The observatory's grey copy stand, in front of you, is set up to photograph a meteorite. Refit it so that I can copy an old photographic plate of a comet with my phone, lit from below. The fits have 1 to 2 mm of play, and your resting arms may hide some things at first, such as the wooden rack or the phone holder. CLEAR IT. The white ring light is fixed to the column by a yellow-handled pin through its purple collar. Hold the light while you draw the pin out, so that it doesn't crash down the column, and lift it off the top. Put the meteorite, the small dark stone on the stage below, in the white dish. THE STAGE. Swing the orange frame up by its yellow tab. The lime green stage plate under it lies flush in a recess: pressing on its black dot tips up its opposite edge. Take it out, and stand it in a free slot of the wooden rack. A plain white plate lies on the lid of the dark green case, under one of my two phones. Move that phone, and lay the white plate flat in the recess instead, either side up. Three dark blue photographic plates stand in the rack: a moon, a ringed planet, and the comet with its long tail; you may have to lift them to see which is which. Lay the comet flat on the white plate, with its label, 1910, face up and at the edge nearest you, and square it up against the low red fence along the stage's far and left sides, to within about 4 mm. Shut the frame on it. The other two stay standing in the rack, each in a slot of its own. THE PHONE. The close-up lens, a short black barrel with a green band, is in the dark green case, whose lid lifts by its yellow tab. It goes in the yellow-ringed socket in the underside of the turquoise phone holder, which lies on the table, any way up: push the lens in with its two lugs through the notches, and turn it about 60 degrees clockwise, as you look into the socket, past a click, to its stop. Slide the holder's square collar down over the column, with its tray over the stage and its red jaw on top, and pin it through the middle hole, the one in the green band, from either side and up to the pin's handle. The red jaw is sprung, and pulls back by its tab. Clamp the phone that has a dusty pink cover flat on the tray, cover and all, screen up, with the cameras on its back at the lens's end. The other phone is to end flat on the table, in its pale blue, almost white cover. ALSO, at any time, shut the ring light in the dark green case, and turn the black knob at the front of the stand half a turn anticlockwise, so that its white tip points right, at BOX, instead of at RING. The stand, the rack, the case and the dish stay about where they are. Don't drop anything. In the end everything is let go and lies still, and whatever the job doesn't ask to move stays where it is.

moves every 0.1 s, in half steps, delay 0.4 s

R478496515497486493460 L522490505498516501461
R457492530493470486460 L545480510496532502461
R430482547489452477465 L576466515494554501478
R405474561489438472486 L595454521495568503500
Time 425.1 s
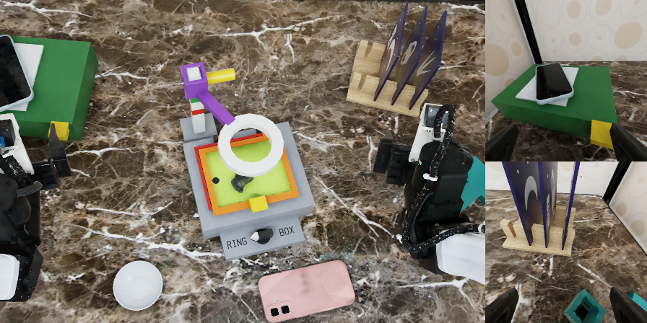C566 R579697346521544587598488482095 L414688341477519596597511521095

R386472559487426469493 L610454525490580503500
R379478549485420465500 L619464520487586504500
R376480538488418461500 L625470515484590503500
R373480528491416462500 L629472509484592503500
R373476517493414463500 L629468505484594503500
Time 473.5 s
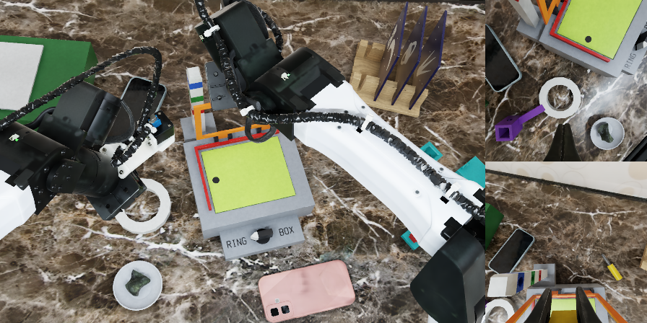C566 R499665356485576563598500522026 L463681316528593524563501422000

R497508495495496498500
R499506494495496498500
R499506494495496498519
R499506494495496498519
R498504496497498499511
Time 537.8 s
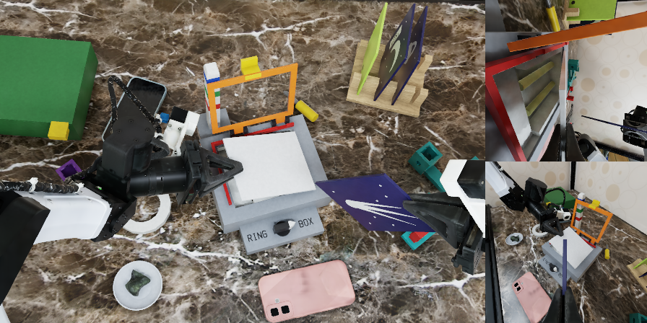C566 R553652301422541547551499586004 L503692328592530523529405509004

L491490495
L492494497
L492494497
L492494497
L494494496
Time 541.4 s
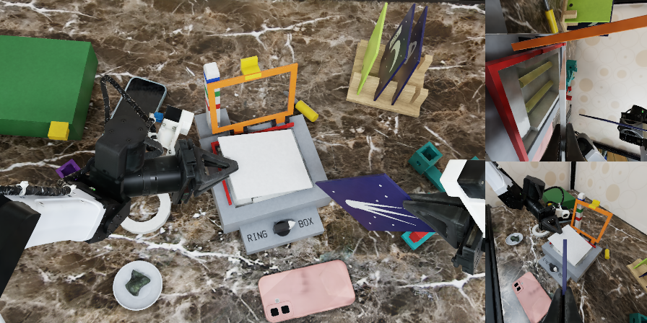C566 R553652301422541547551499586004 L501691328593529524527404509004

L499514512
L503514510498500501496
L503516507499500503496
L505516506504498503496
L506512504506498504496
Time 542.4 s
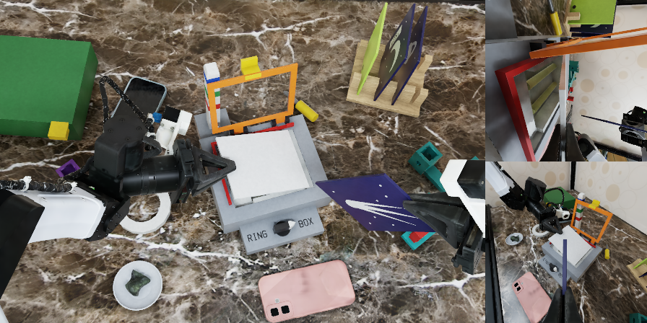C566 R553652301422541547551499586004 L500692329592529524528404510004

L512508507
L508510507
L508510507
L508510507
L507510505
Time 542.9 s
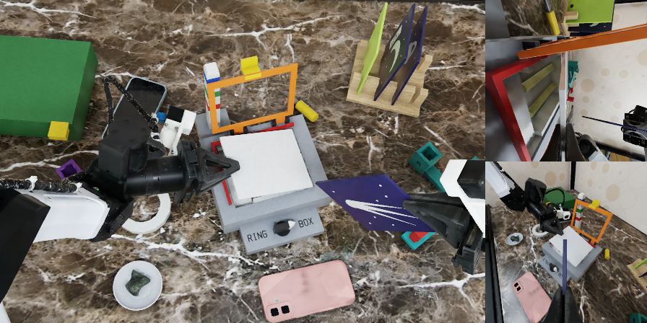C566 R553652301422541547551499586004 L502692328593529524528404507004

L504508505
L502504504
L502504504
L502504504
L502502504498498501514
L504502503
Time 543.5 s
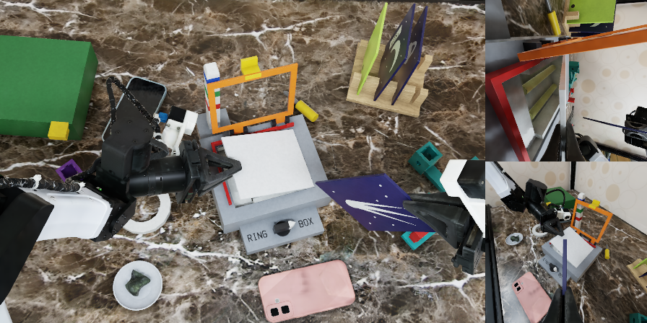C566 R553652301422541547551499586004 L502693329592529525528404507004

L503502501
L497502499498498501491
L496502500498500501491
L496502497498500501495
L496502497
L496502497
L496502497
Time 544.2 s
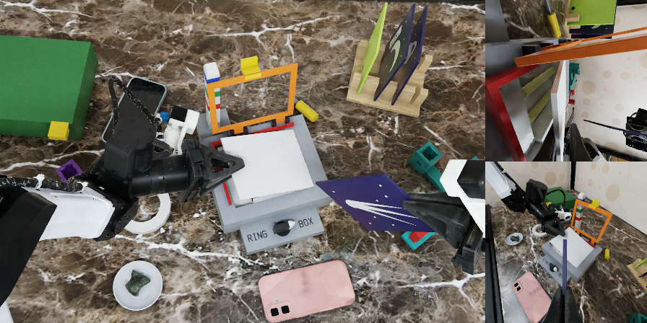C566 R553652301422541547551499586004 L503693329592530526529405508009

L498502496
L498502496
L498504496498500505500
L498504496495500509500
L497502499495500513500
L497496504496500515500
L497498504496500520508
L497506504493498523508
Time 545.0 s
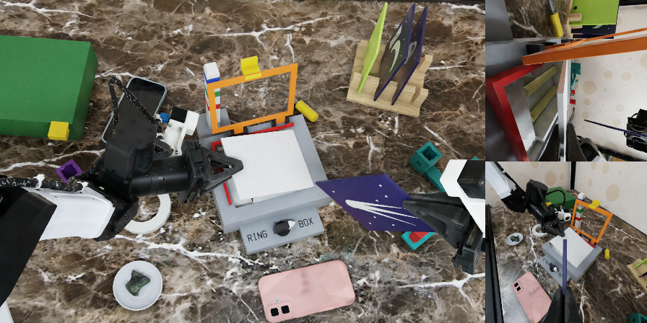C566 R553652301422541547551499586004 L503695329591531525530405510006

L498510501494498525505
L500506500496500524500
L500504500498500523505
L499502503498500523505
L499502503498500523500
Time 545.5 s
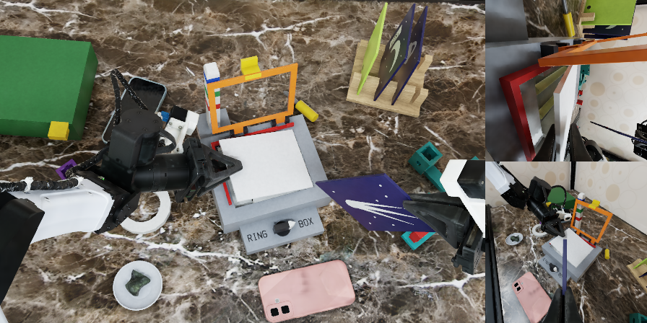C566 R553652301422541547551499586004 L502696329588542523539409514013

L501502502498500523500
L498500501500500518500
L497498499502500513500
L496496497502500508500
L497496499
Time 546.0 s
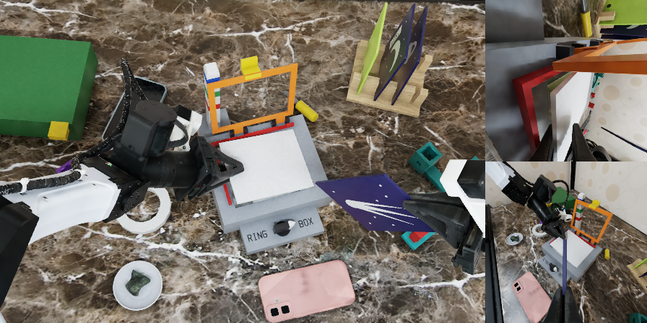C566 R553652301422541547551499586004 L502699329581554521551416518017

L497496499
L497496499
L497496499
L499496498
L500496500
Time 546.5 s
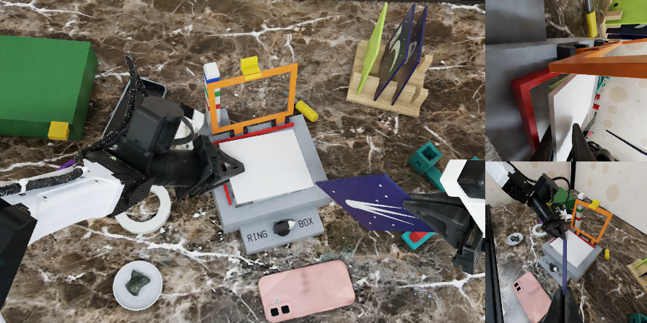C566 R553652301422541547551499586004 L502699329578558521556419518017

L503496501
L503496501
L503496501
L503496501
L503496501
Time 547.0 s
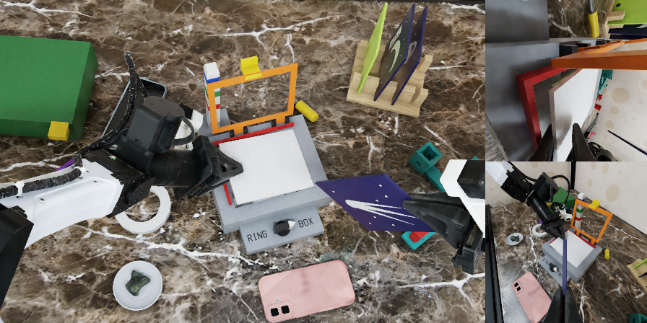C566 R553652301422541547551499586004 L502699329577560521557420518017

L503496501
L503496501
L503496501
L503496501
L503496501
L503496501
L501496502
L501496502
L501496502
L501496502
L501496502
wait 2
L496494500
L490490498
L480484496
L474484492
L467490487
L462498485495500503500
L469512482491502504500
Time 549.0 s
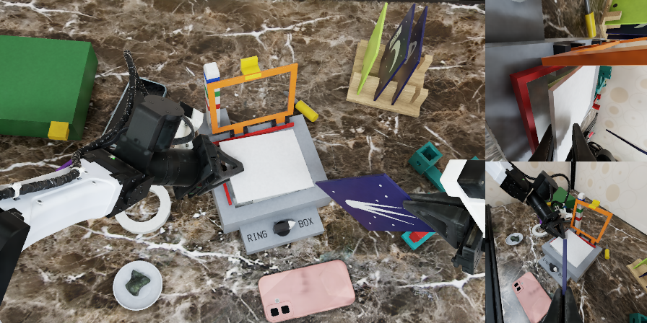C566 R553652301422541547551499586004 L502697329578559522557419517017

L475524481491502504500
L482530480489502505500
L484532481489502505500
L483532484489500505500
L483530484489500505500
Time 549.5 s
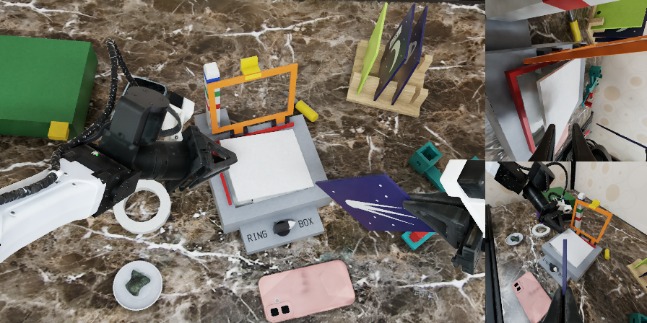C566 R553652301422541547551499586004 L499690330579556524555417514017

L487528486492500506500
L491518491495500504500
L497510495
L499506498
hold
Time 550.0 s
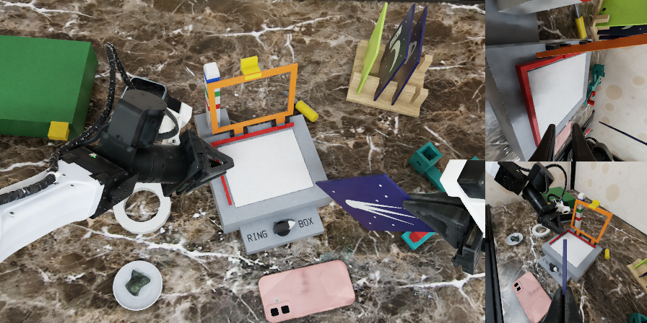C566 R553652301422541547551499586004 L497692328578558522556419516017

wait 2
L496482500
L488464499
L491438491521512503500
L497412488545524505500
L506404486564536509500
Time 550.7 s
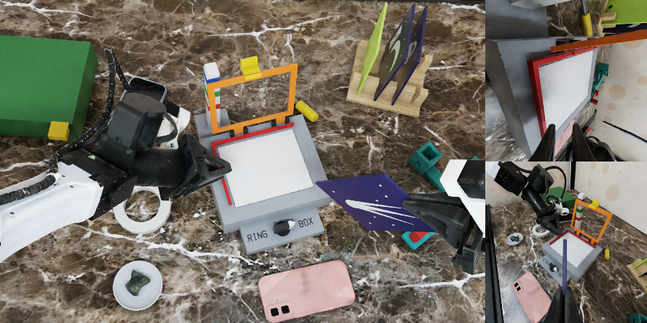C566 R553652301422541547551499586004 L497694327578559521557420517017

L513408485575542513500
L516416483581544516518
L518420482586544516518
R481488498513488496497 L516418483587544516510
R461474497527478491497 L515416486589544515500
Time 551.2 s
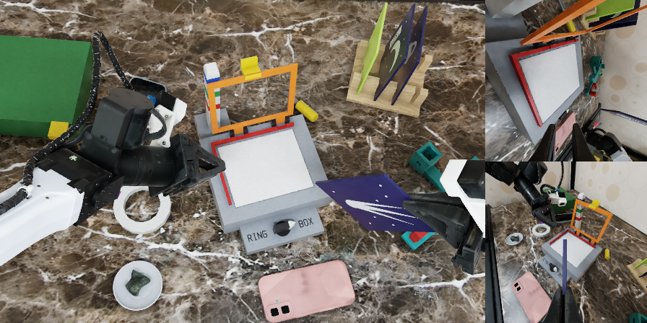C566 R553652301422541547551499586004 L495683324578558523560420496017

R438458496545464483497 L515416486590544516500
R428448499557460479497 L515414486590544516500
R434446505558462478497 L517410485592544516500
R440446513558466477497 L516410483592544516500
R451450517554472478497 L515410481591544514500
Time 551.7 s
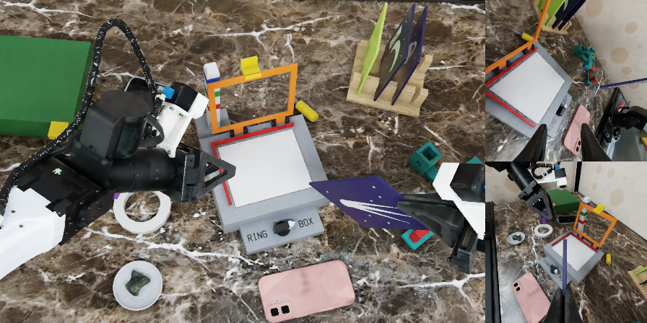C566 R549650300419540544545493589004 L497671319581552526557440444035

R456456519550476480497 L515410481591544514500
R468466520545482483497 L515412480591544514500
R473474522540486485497 L516412477589546515500
R486482522530494488497 L516418474582544514500
R494486520522498491497 L516422472576542510500
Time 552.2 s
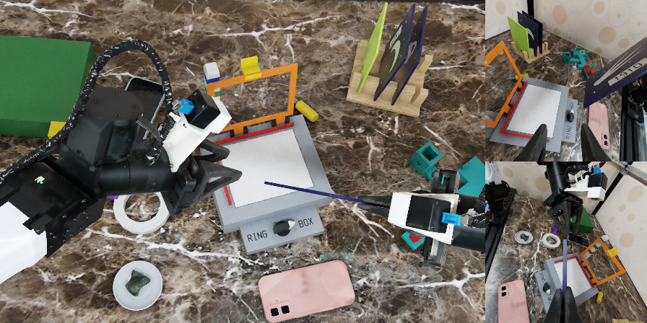C566 R535641296412536531515461591004 L500657315585545527538483409035

R500490518517502494497 L514432473566538508500
R501488515513502496497 L512440474557534508500
R500488513513502496497 L511444477547528506500
R500488513512500497497 L510450480539524503500
R499490512510500497497 L507462483527516500500
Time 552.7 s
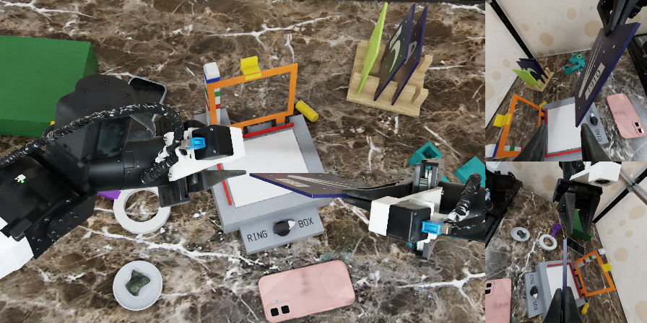C566 R531639297412538528505449586004 L502645312588540526513532406035

R500494509506500499497 L506472486517512498500
R500500504 L506474488510508497500
L506472490506506495500
L506472490505504496500
L507470492504504494500
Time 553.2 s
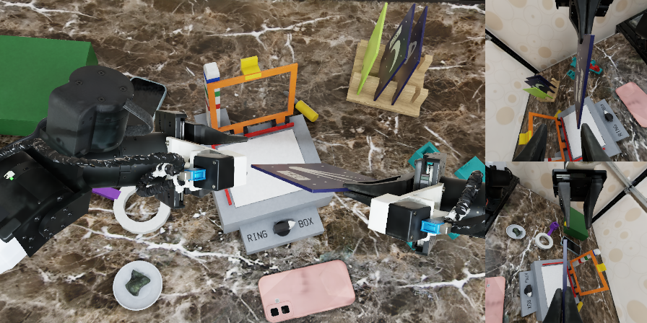C566 R531638299412538530505445583004 L503640310589539523498554416035

L505474493504504494500
L502482495
L501492497
L503496501
L501498502
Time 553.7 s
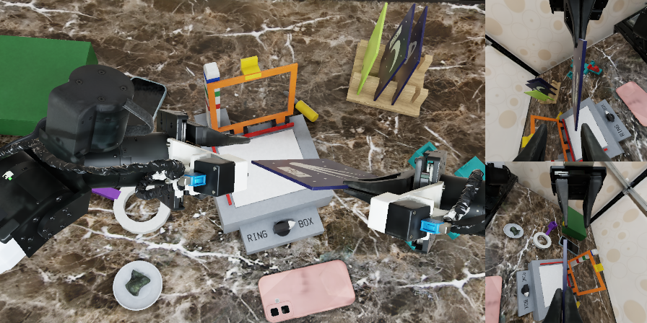C566 R531637299412537531505443582004 L503638309590538522496556417035

L502498504
hold
hold
hold
hold
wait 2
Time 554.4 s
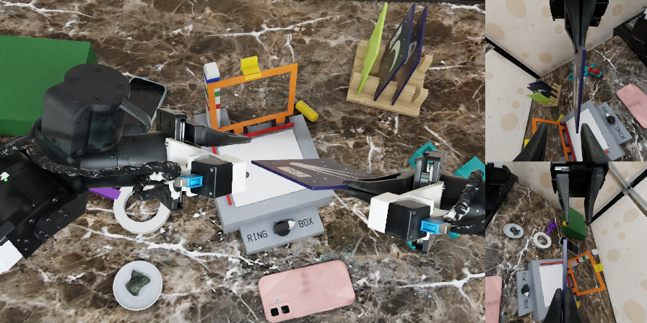C566 R531637299412537531505443582004 L503637308591537521496557418035

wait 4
L511514495
L523528487
L537542484
L544562490497498504500
L547560506497496504500
L548552517497492504500
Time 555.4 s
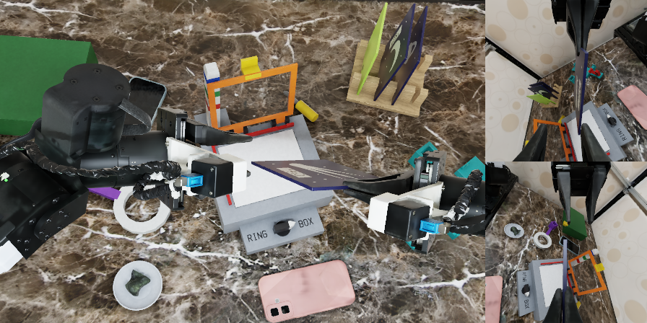C566 R531638299412537531505443582004 L504636308591535520496558418035

L539540521499492503500
L529530519499492503500
L515520517501492502500
L506516513502492504500
L501510511502494504500
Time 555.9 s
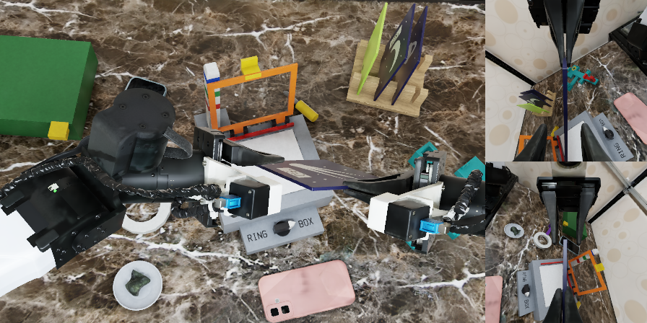C566 R531638299412537531505443582004 L514642305592536517493557418035

L500510509501494502500
L497510508
L499510507
L498514505500496504465
L497514504499498503465
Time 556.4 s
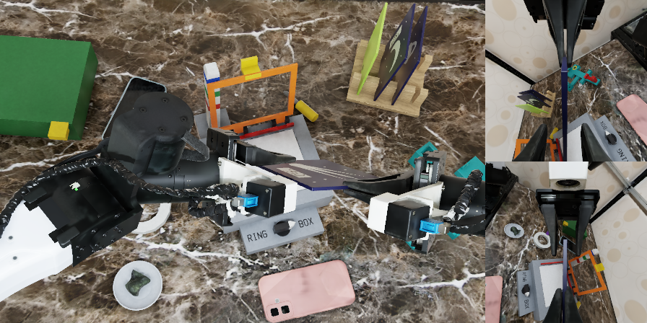C566 R531638299412537531505443582004 L517644306592536518494556418035

L498514501499498503484
R498500496 L498508505
R498500496 L498508505
R498500496 L498506505
R498500496 L497506504
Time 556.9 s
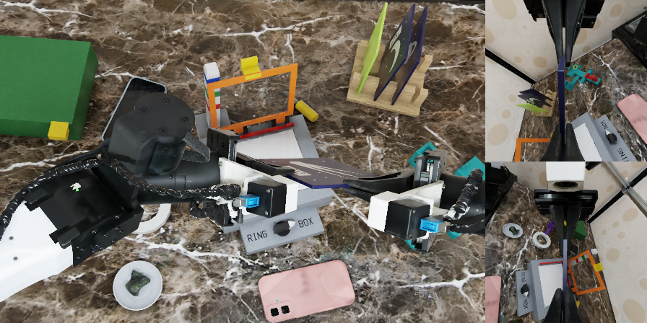C566 R531637300413537531505443582004 L517645306591536519495557418004

L499506503
R498498496 L499506503
R498498496 L497504504
R498498496 L497504504
L497504504
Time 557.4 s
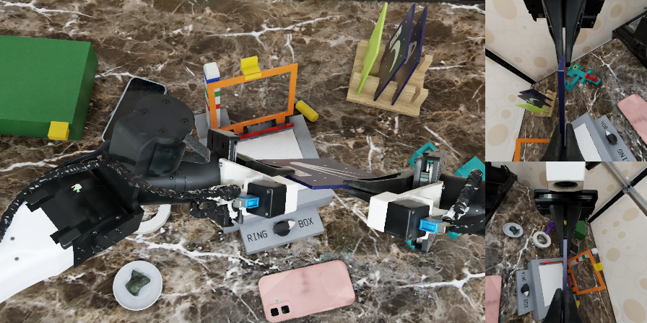C566 R531638300413538531505443582004 L517645306592536519495557418004

L499504503
L499504503
L499504503
L497504504
L497504504
L497504504
R499498498500500500519 L499504503
R499498498500500500519 L499504503
R500498500502500499515
R507502510504504498500 L504488489500508496496
R508504516505506496500 L506478484501512493496
R507504514505506496500 L507478483501512493496
R516500510505506496500 L506480484501510493496
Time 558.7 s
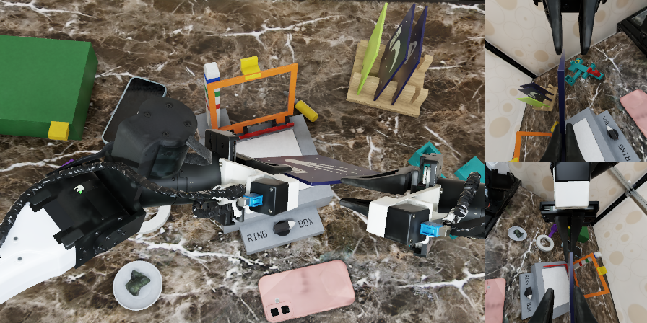C566 R530637298411537528503445583021 L516648308589539524497557418004

R525496506505506496500 L506480488501508493496
R535490499503504496500 L503480492502506495496
R537484489 L503482496
R533484482 L502482499
R531488476500492500500 L501484502
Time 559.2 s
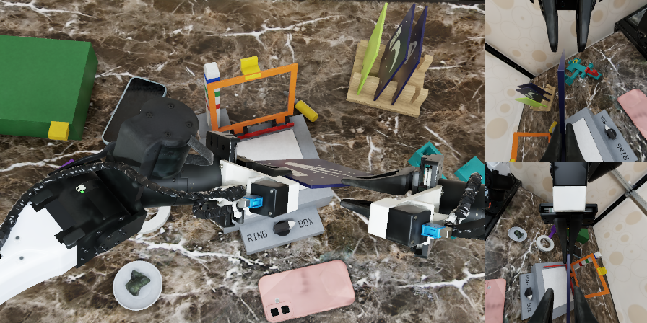C566 R530637298412537529504444583022 L517648307590539521495556417004

R516498477498492501500 L500484504
R504502480496492502500 L499486503
R497504484496492502500 L499490503
R496500487498494501500 L499494503
R497498493 L498496501
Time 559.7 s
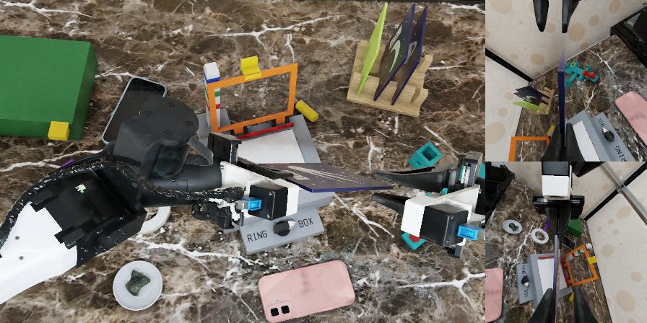C566 R539633298414537534507442581022 L517647306591538519494556417004

R497498495
R498498496
hold
hold
hold
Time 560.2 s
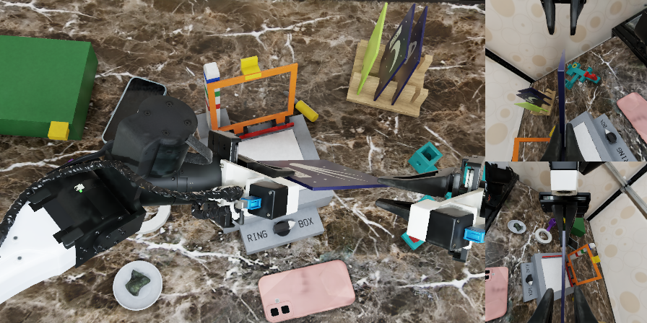C566 R539634297413538532505443582022 L517646306591537519494557418004

hold
hold
R515492508
R529486515
R533464540489502501500
